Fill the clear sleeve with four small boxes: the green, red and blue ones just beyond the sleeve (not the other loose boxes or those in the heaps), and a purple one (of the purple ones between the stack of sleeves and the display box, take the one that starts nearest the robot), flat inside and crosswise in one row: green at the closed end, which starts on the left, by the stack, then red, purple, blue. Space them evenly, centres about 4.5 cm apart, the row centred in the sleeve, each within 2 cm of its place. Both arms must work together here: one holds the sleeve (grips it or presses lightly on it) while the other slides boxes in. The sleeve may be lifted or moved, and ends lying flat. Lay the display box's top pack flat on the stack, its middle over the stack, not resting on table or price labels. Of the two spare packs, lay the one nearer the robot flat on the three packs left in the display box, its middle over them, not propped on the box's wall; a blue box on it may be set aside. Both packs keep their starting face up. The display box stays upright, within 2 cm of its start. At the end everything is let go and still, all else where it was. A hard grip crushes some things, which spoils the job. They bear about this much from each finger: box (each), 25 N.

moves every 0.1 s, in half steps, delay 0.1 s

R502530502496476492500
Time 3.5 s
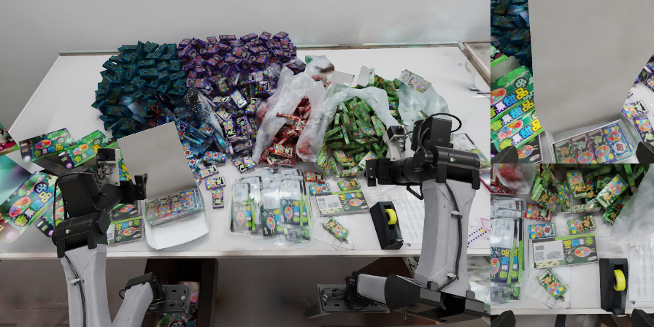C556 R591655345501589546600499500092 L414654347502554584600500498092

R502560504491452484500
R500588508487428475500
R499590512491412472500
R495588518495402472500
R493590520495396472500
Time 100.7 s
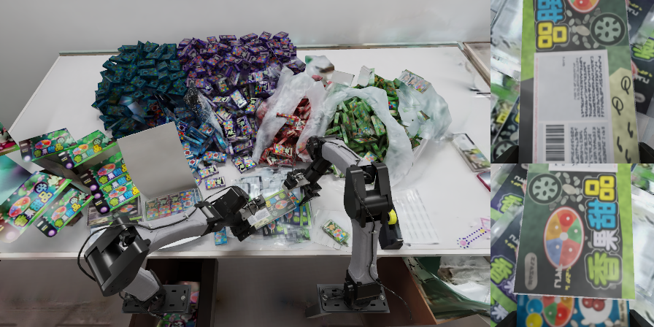C556 R539719360451581468448503585080 L499716337545585528546505411086

R494500498
hold
hold
R498500500500500500514
R498500500500500500512
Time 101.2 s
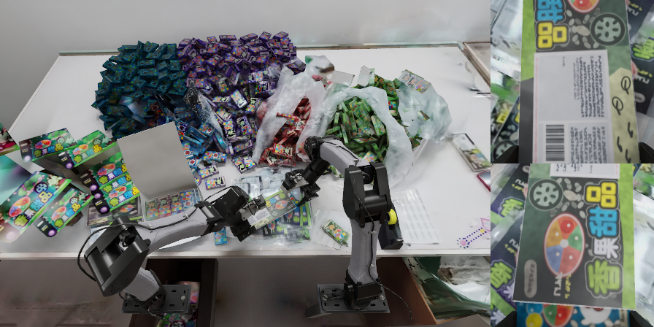C556 R538719359452581467447503585084 L499716337545585528546505411086

R496500500500500500508
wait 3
R512500509500506502500
R523500513500508502500
R531500516500512500500
R537500518500514500500
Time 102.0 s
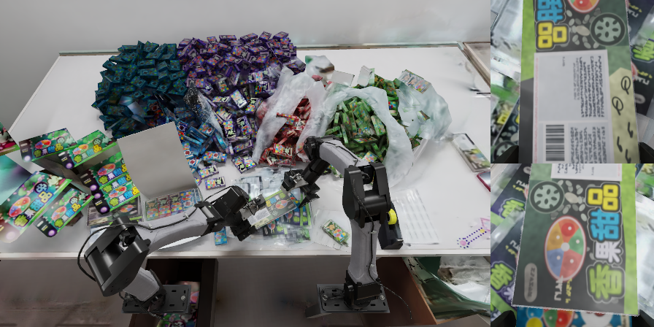C556 R538719359452581467447503585091 L499716337545584528546505411086

R533502516500520502500
R525504511500524504500
R514504507500520504500
R506502504502514504500
R501492510506510504500
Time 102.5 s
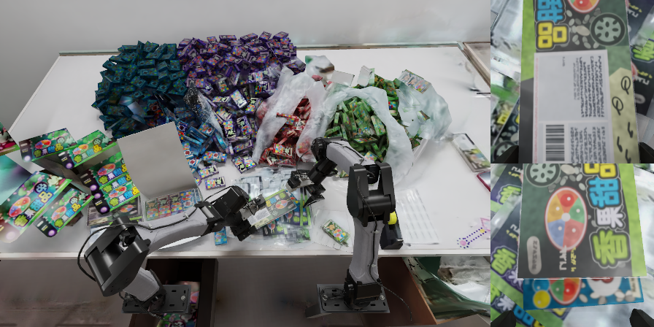C556 R543720360450581469455506589091 L499716337545584528546505411086

R501492510506508504500
R502490508506508504500
R502490508506508506500
R502490506506506504500
R502488508508504504500
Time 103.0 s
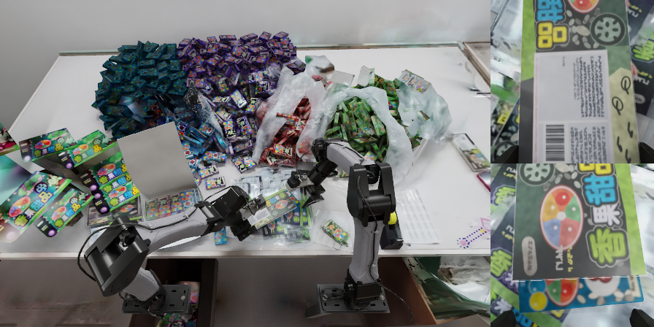C556 R543721360448580470458506590091 L499716337545584528546505411086

R500486508508502502500
R498490504
hold
hold
R502504498
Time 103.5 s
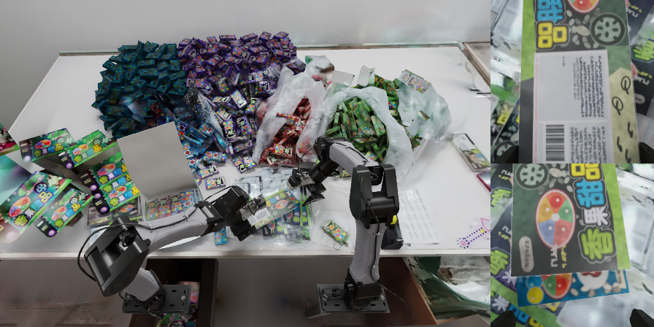C556 R543719361447581474459502591091 L499716337545584528546505411086

hold
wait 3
R500502498498500500460
R500502498498500500460
R500502498498500500474
R500502498498500500494
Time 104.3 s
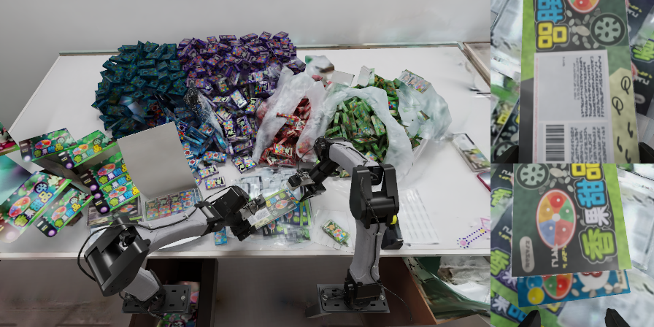C556 R543719361447581474459502591051 L499716337545584528546505411086

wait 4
R488502493498496500500
R479502489498492500500
R471502485498488500500
R465502482498486500500
R461502480498486500500
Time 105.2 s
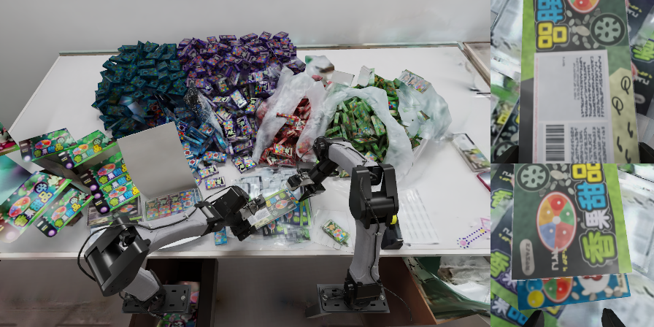C556 R542719361447581473457502590047 L499716337545584528546505411086

R461502480498486500500
R473502485498490500500
R481502489498492500500
R488502491
R488502493
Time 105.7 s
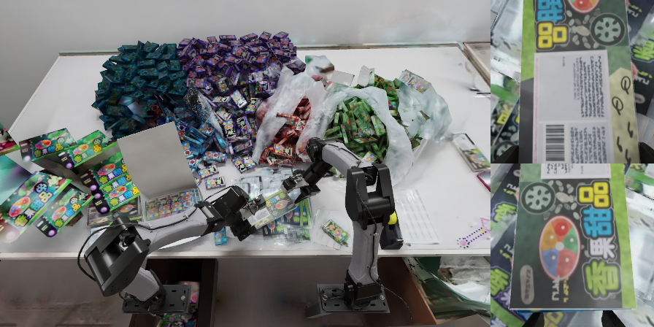C556 R538719359448581471453502588047 L499716337545585528546505411086

R488502493
R488502493
R490502494
R494502496
R494502496
R494502496
R494500496
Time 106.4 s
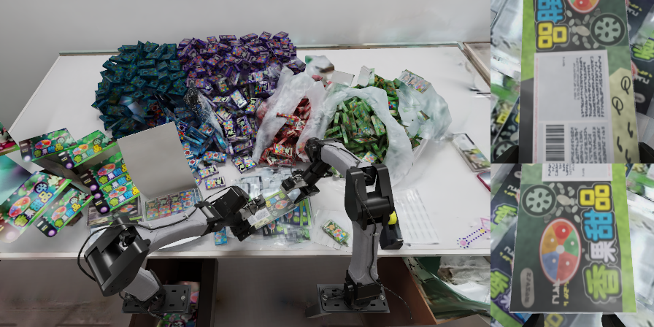C556 R537719359449581470452502588047 L499716337545585528546505411086

R496498498
R496498498
R496498498
R496498498
R496498498
R498498498
R498498498
R498498498
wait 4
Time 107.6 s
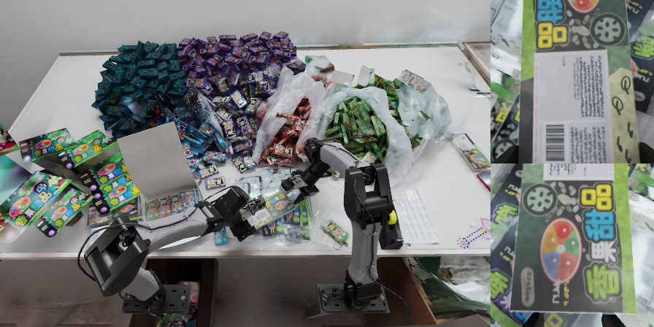C556 R537719358450581469451503587047 L498716337545585528546505411086

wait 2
R516498507500508500500
R535498516500514500500
R535492518502526492514
R531486518507536482514
R531480520511548473524 L493502514502512498490
R537474528518556463517 L483506527502524498490
R534470534520558461524 L474508539502534496490
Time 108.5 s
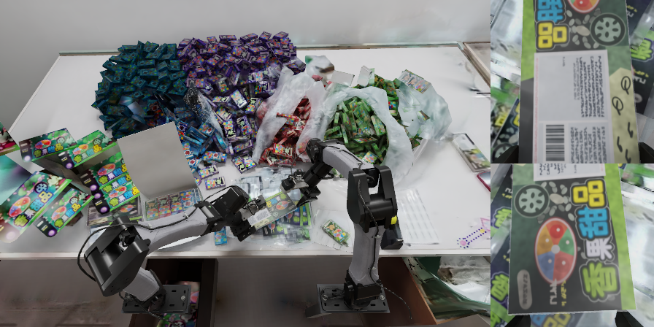C556 R539718358450583474462506592072 L499716337547584527543505410086

R534474536522558459516 L472512543502540498490
R534488532518546467508 L476518541502544500490
R538500536517534473500 L483518529500550498490
R538504544517526481500 L485522513496550498490
R538504542519520483500 L484528501494548500490
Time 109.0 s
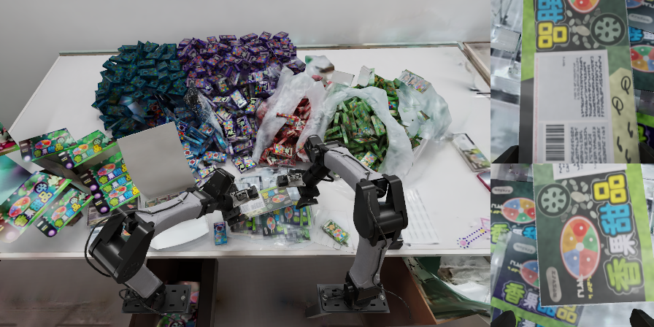C556 R538714357458589485481508598091 L494716350555581522525509404086

R536502540519516485500 L487538483490536501490
R534502540519514485500 L489544471486526503490
R530500536519512489500 L492538466484516505490
R522498531516510491500 L490532469484510505490
R517498525512506495500 L489528471484508505490
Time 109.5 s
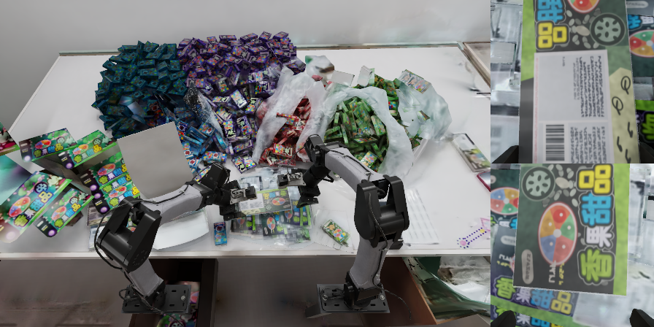C556 R541714360462592491487504599091 L493718352559579516509513401086

R509500518508504496500 L489528471482506505490
R504502508 L489528471482504505490
L489526471482504505490
L487522475484502505490
L489516479486502503490
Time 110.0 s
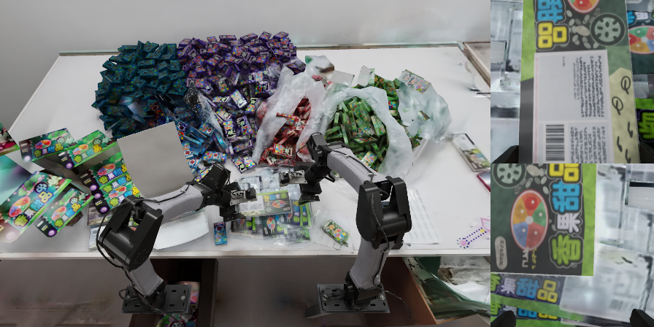C556 R542714362464593496489500599091 L493720351559580512507510401086

L491510488490500503490
L494506492
hold
hold
hold
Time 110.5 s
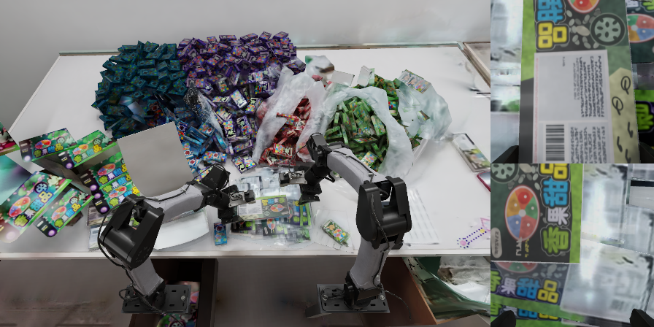C556 R542714362464593496489501599091 L492721348557582507506505400086

hold
hold
L502498502502500498514
L502498502502500500507
L500498502502500500505
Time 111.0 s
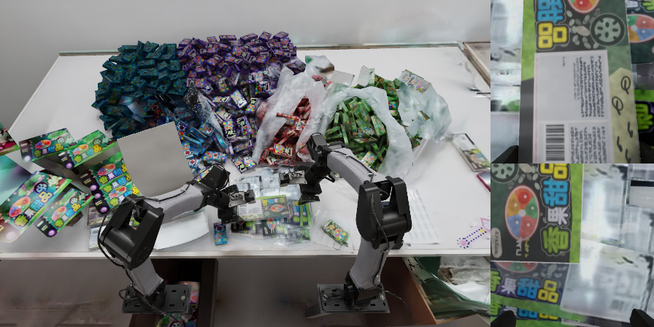C556 R542714362464593496489501599091 L492721348558581507506505400091

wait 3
L498484500504500498500
L498468500508500494500
L498448500514500491500
L498426500521500489500
L477428489512498499500
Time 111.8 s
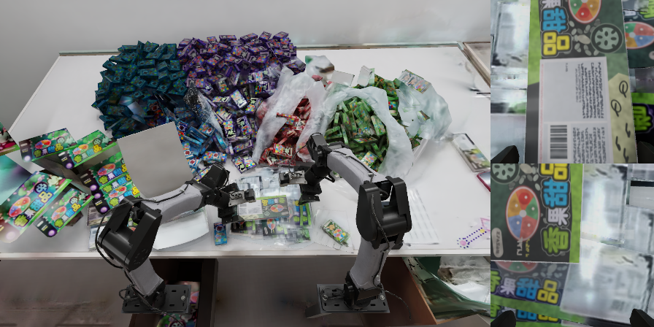C556 R542714362464593496489501599091 L493718349559580510506508400091

L455446476499496512500
L432464465487494527500
L418466464482492535500
R479498489502500494500 L404460461484492541500
R459498478507500486500 L390460454482490545500
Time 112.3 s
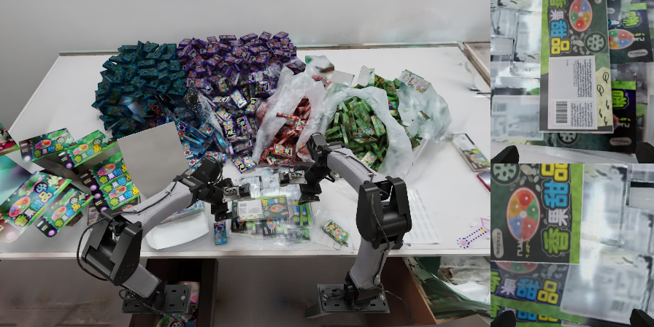C556 R542714362464593495490501599091 L486707347555583510507508401091

R441496473511502479500 L362466453481488553500
R431496476515502473500 L340474454481484557500
R437500487520508469500 L318490461487482557500
R444504491522512467500 L310502462491482558500
R448504493522514467500 L309508468495484556500
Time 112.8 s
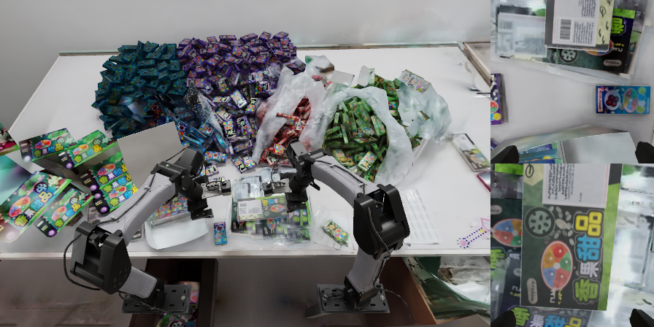C556 R528713352476597498486499599091 L459700345528595510519504402091

R446502495524514467500 L311514466495484556500
R442502501523514471500 L337534474494490548500
R436500507525512473500 L365550485492494540500
R433506519521512481500 L408560497492500530500
R433522521515512483500 L439566513493504520500
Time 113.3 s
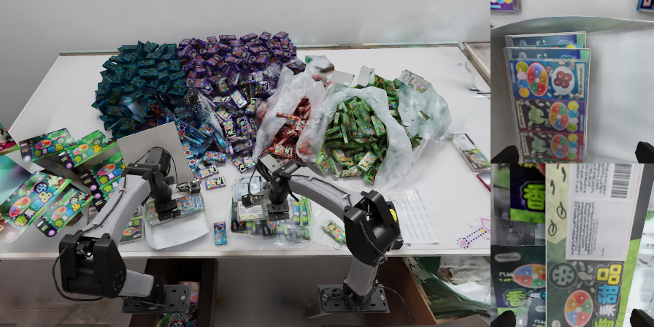C556 R515711346488599507487491599091 L431704345506599511528509405091

R461532522509510484500 L463554512495504516500
R481526521507508488500 L476538503495504512500
R495516522508506490500 L480520495497502510500
R495512524508506492500 L483516489495502510500
R495512524508504492500 L483516485495500510500
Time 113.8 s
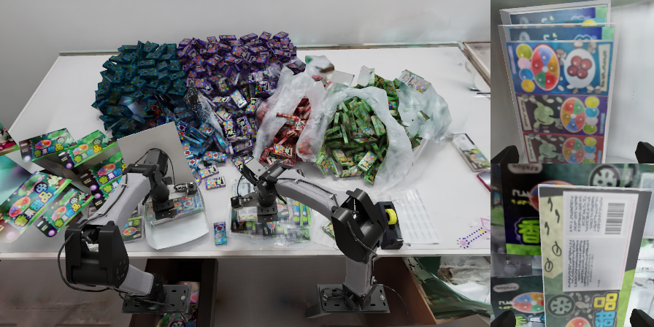C556 R510714346492599508490491599091 L429708349504599512526510404091

R493512522508502492500 L483516485494500510500
R493510520506502494500 L485514485494500508500
R493508512504500496500 L488508491496500506500
R494504508 L494506494
R494500504 L498504496
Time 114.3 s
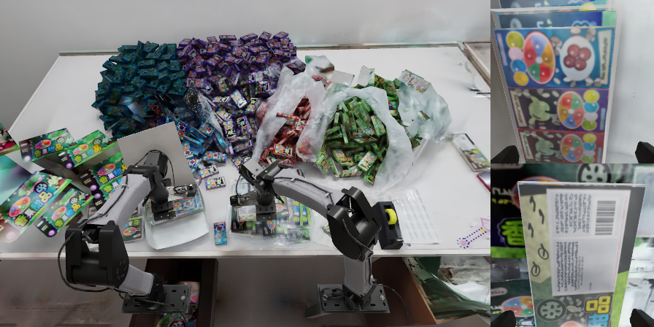C556 R510715348495599510492489599091 L427710348500599510525510404091

R494500504 L500504496
R496500502 L502502496
hold
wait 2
R500508504498502498500 L508510498488500499500
R502518508 L512522497476502499500
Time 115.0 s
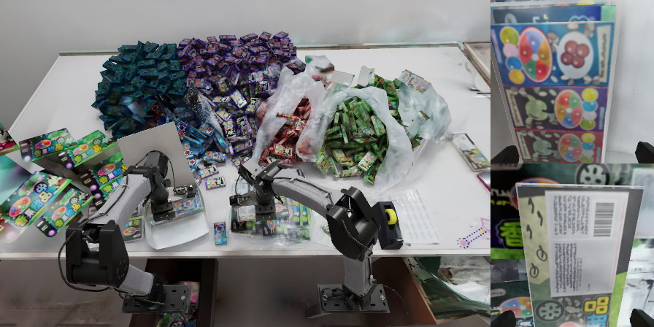C556 R510715348496599511491489599092 L427711347500600509525509404091

R503524510496502496500 L512526499480502499500
R504526508494502496500 L510516499488500499500
R504516508 L508502496
R504506508 L508502496
R504498506 L513500487
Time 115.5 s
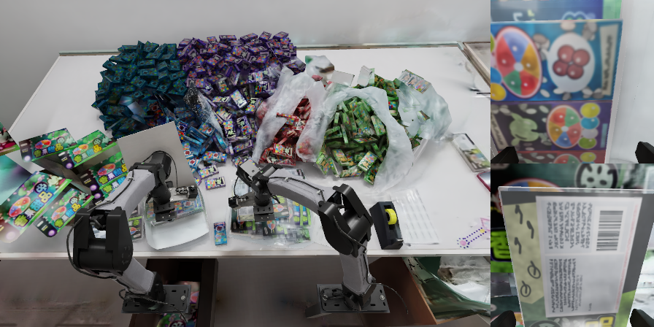C556 R509720349498600508491491599092 L427715347499600501525501403091

R504496506 L515500475
R506498504 L518500465
R506498504 L522500455
R506498502 L523498445494498496500
R506498502 L523498443494498496500
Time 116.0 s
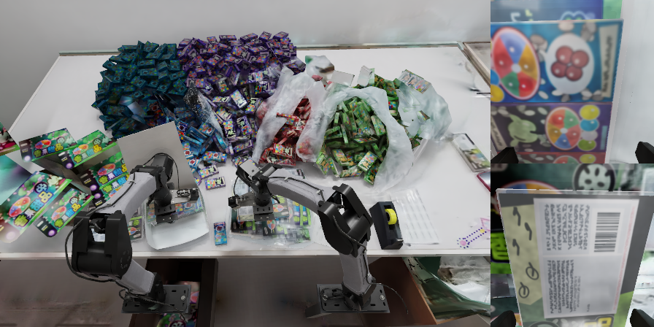C556 R509720349498600509491491599092 L428716345498600502524503403092

R506500502 L516498453492496496500
R504498502 L514498465492496496500
L511482473492496496500
L511466475492496496500
L505460490498496496500
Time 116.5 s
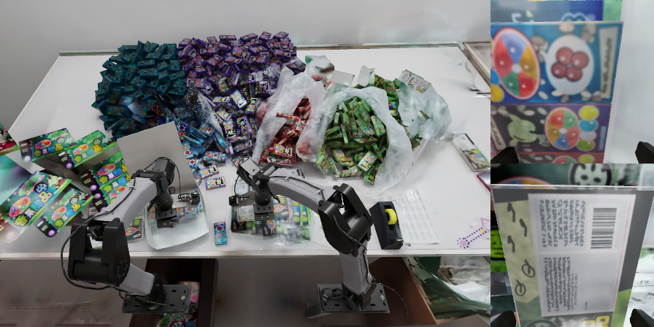C556 R510720350498600509492491599092 L429716342498600502523503403092

L498456508506494494500
L492460530514494495500
L492464546522496493500
L494468540520498493500
L502470534518500495500
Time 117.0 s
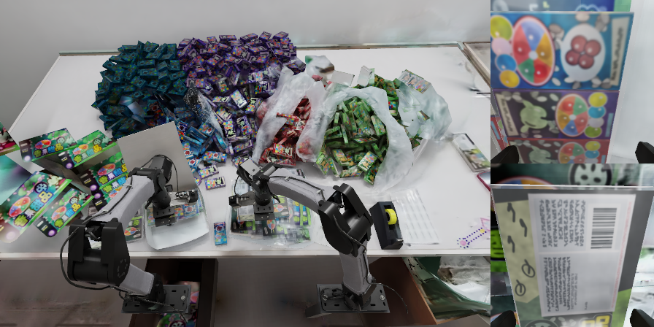C556 R510720350498600509492491599092 L427714344498600503526504403092

L507470528516502495500
L509470526514502495500
L509470524514502495500
L509470524514500495500
L507474520512500495500
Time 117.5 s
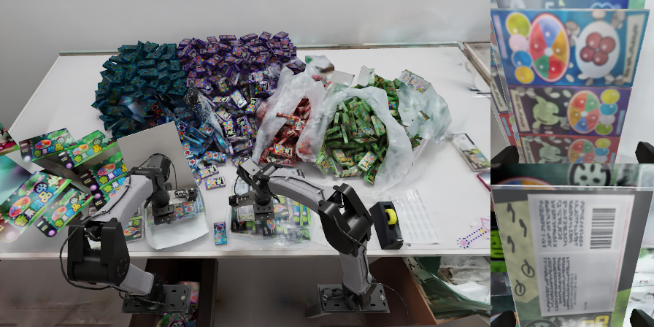C556 R509719350498600509492491599092 L427712346498600506525507403092

L507482512508500494500
L506490506
L502498502
hold
hold
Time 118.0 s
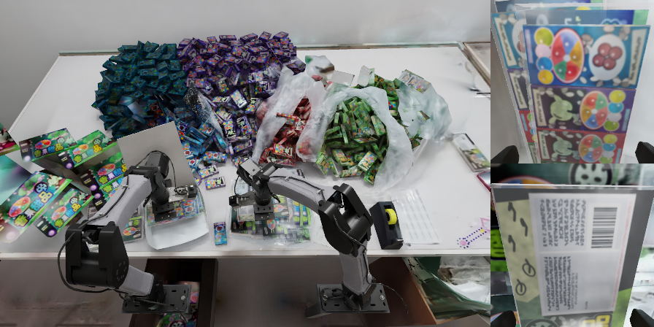C556 R510720350498600509492491599092 L428710347500600510525509404092

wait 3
R508500506502502500500 L504514500494504502500
R513500513502506500500 L508528500488508501500
R513500513 L506536498486508503500
R510500508 L506544496482506503500
R504506504500502498500 L504544494482504503500
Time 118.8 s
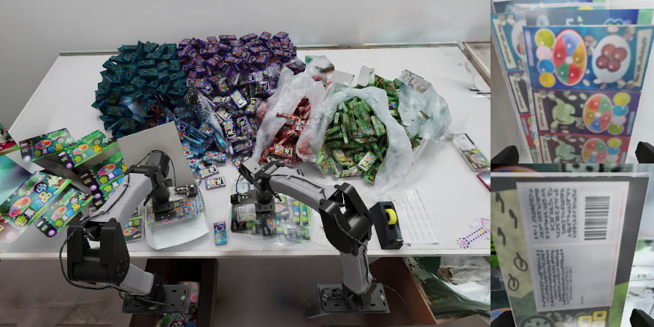C556 R511720351498600509494491599092 L428712348501600508524508403092

R502512502 L502542494482502503500
R502516502498500496500 L504532496486502501500
R502520502 L504524496490502501500
R502520502 L504518496492502502500
R502520502 L504516496492502502500
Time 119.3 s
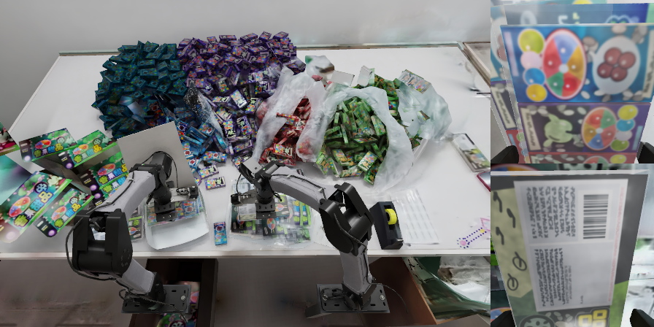C556 R511720351498600508494492599092 L428715348500600503524503403092

R502518502 L504516496492502502500
R502518502 L504518494492502502500
R502514502 L502516492492502502500
R500508502 L502510494494502502500
R498504502 L502506494
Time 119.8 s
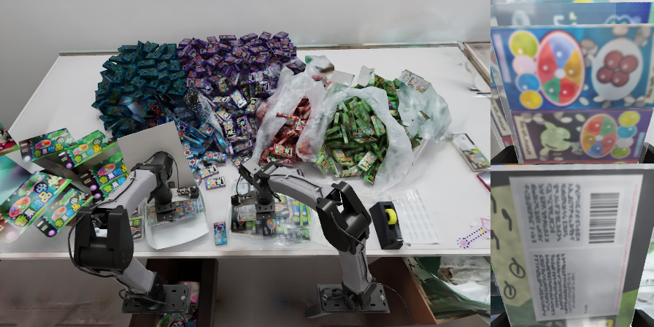C556 R512722351500600507494493600092 L428717348500600500523500403092

L500502496
hold
L498500496
hold
hold
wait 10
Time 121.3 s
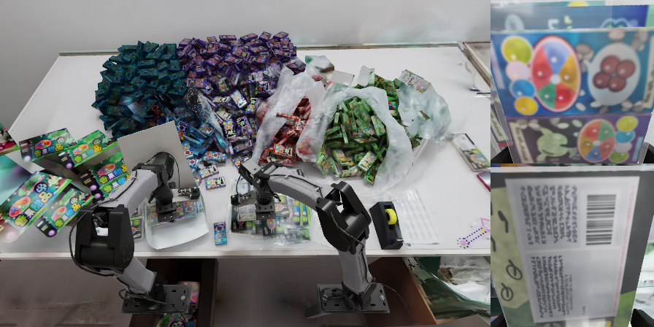C556 R511722351500600507494493600092 L428717347500600499523499403092

hold
hold
hold
hold
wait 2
R500500500498502500493 L500500500500500500487
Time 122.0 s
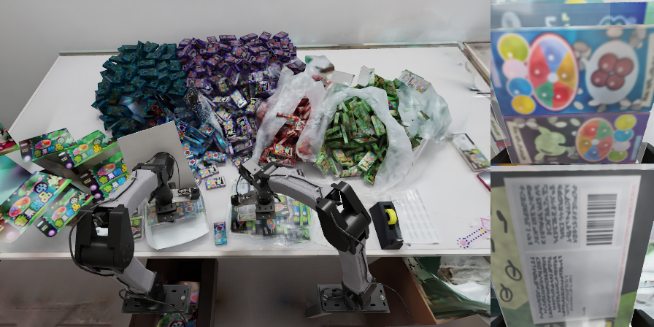C556 R511722351500600508494492600092 L428717347500600499523499403092

R500500500498500500493 L500500500500500500487
R500498500498500500495 L500500500500500500493
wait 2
R500498500500500500507
R504476502 L500500500500500500506
R508456502
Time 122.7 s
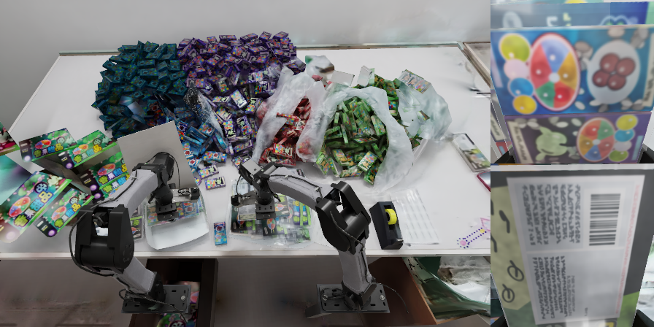C556 R512722351500600507494493600088 L428717347499600499523499403083

R548446506 L500486498
R585442512 L500472494
R627448514502498504500 L501452490
R650450510502494506500 L503438488
R648458509504490508500 L505426478
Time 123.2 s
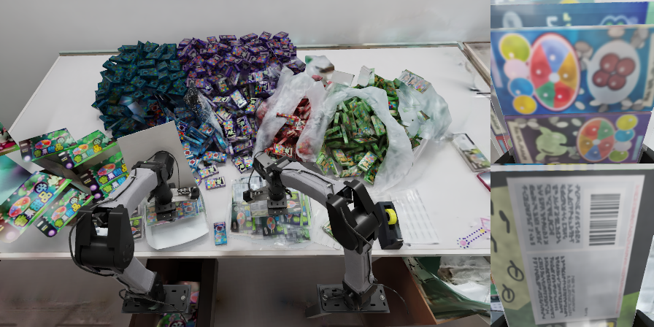C556 R526720354503600504497496600088 L428715346499600497523497403083

R640466511505486512500 L508418466
R632474511505484512500 L546426466
R629474515507482514500 L582438472
R627474518509480514500 L619460486504496498500
R627476516511480515500 L630476497504492496500
